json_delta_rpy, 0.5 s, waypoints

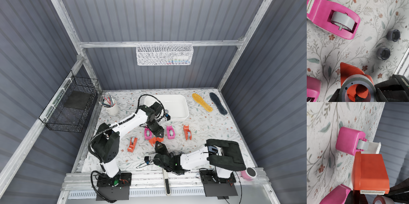R 188 42 82, 87 32 -38, 30 27 91, 9. L 229 25 128, -16 -40 -90, -81 -46 35, 42. Camera -121 66 886, 63 0 -77, -2 -100 -1

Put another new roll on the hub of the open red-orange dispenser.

{"right": {"rotation": {"roll": 0.0, "pitch": 0.0, "yaw": -0.1}, "grip": 0.00}, "left": {"position": {"x": -6.5, "y": 0.3, "z": 11.5}, "rotation": {"roll": -2.0, "pitch": -0.1, "yaw": -0.3}, "grip": 0.00}}
